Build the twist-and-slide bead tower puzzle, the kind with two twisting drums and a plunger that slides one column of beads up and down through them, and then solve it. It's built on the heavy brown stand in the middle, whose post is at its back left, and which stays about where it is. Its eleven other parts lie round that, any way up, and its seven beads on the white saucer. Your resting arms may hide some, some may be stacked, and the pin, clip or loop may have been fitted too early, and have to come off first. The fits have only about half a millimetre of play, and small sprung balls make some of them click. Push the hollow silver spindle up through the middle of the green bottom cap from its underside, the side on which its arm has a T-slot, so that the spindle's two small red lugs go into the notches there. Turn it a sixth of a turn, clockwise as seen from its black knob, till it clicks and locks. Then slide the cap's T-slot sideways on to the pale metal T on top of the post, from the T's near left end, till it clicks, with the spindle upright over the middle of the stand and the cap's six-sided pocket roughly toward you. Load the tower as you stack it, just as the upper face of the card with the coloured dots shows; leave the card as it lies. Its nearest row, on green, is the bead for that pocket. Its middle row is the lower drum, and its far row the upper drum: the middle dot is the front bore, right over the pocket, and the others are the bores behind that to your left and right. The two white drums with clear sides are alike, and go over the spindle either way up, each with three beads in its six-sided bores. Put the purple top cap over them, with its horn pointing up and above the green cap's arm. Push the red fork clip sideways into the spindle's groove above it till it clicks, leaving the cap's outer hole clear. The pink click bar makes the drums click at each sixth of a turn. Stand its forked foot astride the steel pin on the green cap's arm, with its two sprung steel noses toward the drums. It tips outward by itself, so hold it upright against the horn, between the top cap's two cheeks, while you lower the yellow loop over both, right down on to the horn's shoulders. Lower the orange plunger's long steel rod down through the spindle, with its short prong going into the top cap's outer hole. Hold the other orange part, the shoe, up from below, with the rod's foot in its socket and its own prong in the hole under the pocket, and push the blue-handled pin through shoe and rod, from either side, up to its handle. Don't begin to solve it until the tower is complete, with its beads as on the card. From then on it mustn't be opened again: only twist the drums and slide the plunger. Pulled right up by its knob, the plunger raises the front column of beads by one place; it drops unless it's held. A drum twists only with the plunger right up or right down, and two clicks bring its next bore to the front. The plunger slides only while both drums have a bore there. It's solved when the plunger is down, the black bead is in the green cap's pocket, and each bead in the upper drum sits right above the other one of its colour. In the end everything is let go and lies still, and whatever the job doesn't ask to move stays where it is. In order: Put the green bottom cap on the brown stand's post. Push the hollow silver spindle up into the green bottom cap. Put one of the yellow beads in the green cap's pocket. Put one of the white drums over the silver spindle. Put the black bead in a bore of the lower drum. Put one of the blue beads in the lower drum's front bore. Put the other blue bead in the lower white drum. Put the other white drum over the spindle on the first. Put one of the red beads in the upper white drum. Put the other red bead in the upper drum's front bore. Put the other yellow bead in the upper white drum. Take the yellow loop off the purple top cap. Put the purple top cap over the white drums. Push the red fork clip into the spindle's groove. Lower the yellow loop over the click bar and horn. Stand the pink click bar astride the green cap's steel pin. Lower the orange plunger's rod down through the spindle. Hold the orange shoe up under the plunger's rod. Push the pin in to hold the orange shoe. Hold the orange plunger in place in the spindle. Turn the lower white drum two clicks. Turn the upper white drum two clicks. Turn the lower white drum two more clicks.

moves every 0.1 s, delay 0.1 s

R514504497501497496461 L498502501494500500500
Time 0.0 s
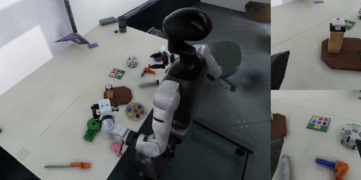C550 R520674448404526510511501599084e596655409 L463674379474523594596501527084e517659317

R529507493502494493461 L496504502487501499500
R532507494503494492476 L496505502485501499500
R531508494503494492495 L496505501485501500500
R532512492502493491500 L496506500484501500500
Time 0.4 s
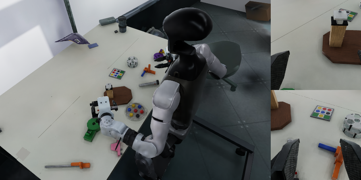C550 R528676446405532506506499600046e599651408 L462675379475533591597503525084e514657315

R529514493502493491500 L496504500485501501500
R528517492502493491500 L497505499484501501500
R530521491501492490500 L496506498483501502500
R528521492500493490500 L496505498485501503500
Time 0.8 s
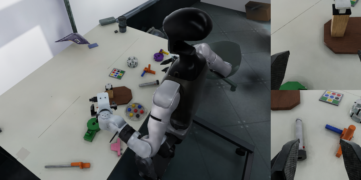C550 R537680442409541498497497600046e603647406 L462677380477549584597507522084e510655314

R526524490500493490500 L496505497485501503500
R525526488499492490500 L496505497485501503500
R523526488499493490500 L495504496485502504500
R515516492499496493500 L495505495483502505500
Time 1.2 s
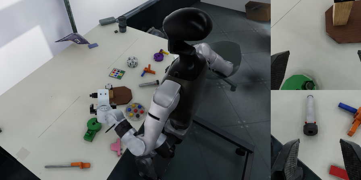C550 R546688438414551490487498599046e604646406 L461679379478563575598514517084e504651314

R508507497500498497500 L494505494480503506500
R505503499 L495506493478504506500
R504502500 L495507492478504507500
R503501500 L496508491478504507500
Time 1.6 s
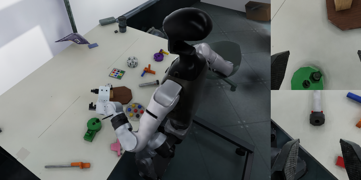C550 R549692436417555486483499599046e604646406 L460681378478578558597523506084e497646316

R503501500 L495507491478505507500
R502501500 L495506491478505507500
R502501500 L494506490478506508500
L495506490478506508500
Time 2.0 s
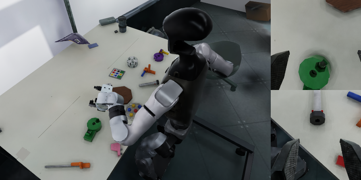C550 R549692436418555486483500599046e604646406 L460683377476588542595529493084e491642320

L494505490479506508500
L494504490479507507500
L494504489479507507500
L492503490479507508500
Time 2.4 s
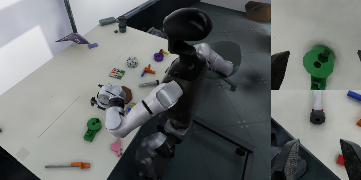C550 R550692436418555486483500599046e604646406 L461685375473594522591532474084e485637325

L493503491479507508500
L493503492479508508500
L493502492479508507500
L492501493480508507500
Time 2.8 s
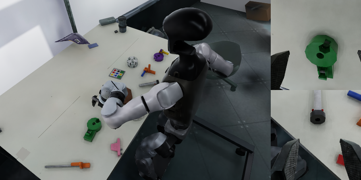C550 R550692436418555486483500599046e604646406 L461687372468595499584528453084e481632334

L492500494480508507500
L492500494480508507500
L492499494480508507500
L491498495480508506500
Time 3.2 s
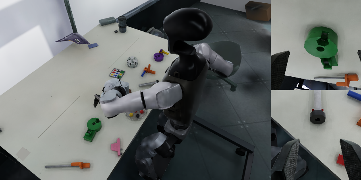C550 R550692436418555486483500599046e604646406 L461689370462591480576518437084e479629343

L491497497480508506500
L490497497480508506500
L490496498480508506500
L490495499487505505500
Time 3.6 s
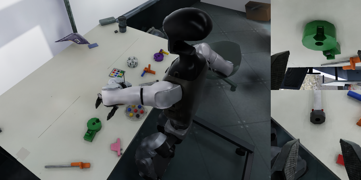C550 R550692436418555486483500599046e604646406 L461690369457582463567502426084e479628352

L490494501495502504500
L490493502500500504500
L491493504501500504500
L491493504502500504500
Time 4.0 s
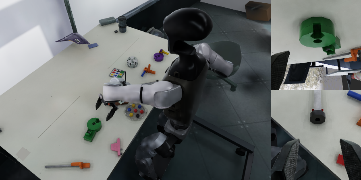C550 R550692436418555486483500599046e604646406 L460690367455578457564496424084e479628355

L491493504502500504500
L494495504502500503500
L496497503
L497498502
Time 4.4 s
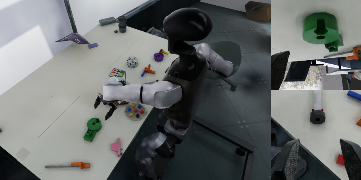C550 R550692436418555486483500599046e604646406 L459689368453578458565498424084e479627355

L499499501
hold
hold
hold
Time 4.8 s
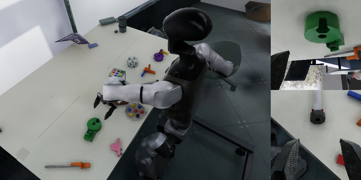C550 R550692436418555486483500599046e604646406 L458689368452577458565499424084e479627355

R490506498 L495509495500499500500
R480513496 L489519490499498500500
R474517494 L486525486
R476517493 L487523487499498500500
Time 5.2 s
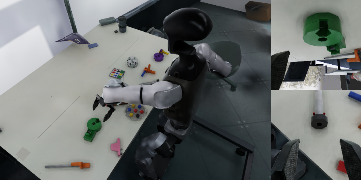C550 R546695436418555486483499598046e602648406 L456692366452577458566499425084e480630354

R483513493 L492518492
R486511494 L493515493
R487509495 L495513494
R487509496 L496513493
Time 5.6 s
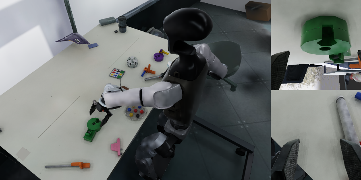C550 R540699434418556486483499598046e599652407 L452698363452577457567500426084e481634352

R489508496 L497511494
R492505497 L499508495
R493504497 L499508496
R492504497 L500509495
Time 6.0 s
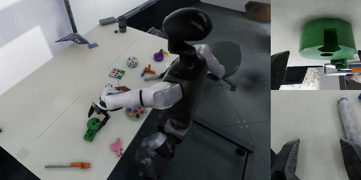C550 R537701434418556486483500598046e598653407 L450700362452577457567500425084e481636351

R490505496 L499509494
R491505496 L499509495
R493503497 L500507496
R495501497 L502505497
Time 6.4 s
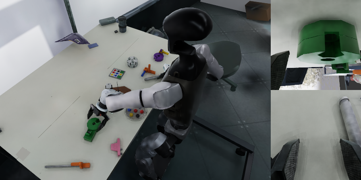C550 R535703434418556486483500599046e596655408 L449702361452577457567500425084e481637351

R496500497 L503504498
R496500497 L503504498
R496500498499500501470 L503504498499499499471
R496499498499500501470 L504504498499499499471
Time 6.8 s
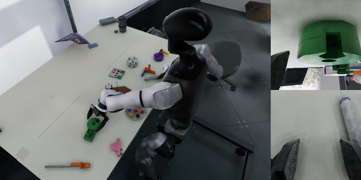C550 R535703434419556486483500599046e596655408 L448703361452577457567500425084e482637351

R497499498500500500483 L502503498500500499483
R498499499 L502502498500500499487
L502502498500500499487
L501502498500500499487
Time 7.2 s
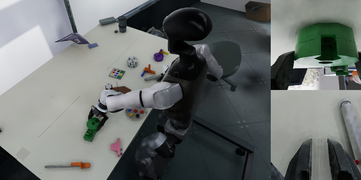C550 R534703433418556486483500599016e596655408 L449703361453577457567500426068e482637351

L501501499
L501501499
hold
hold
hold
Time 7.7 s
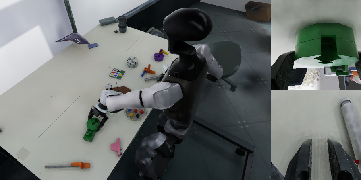C550 R534703433418556486483500599016e596655408 L449703360453577457567500426068e482637351

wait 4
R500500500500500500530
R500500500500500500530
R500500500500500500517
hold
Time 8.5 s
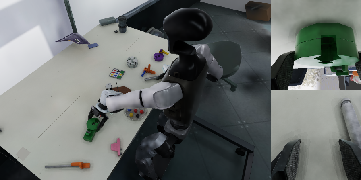C550 R534703433418556486483500599045e596655407 L449703360453577457567500426068e482637351

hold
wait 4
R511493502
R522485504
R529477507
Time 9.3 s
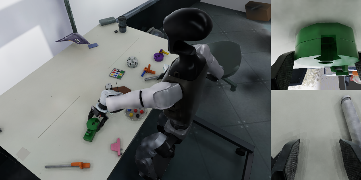C550 R537702433419557486484501599045e597654407 L449703360453577457567500426068e482637351

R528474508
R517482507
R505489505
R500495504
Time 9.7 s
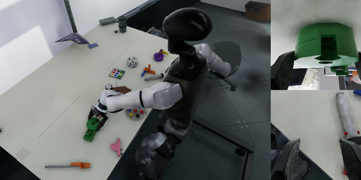C550 R545696434419557486484500599045e602648406 L449703360453577457567500426068e482637351

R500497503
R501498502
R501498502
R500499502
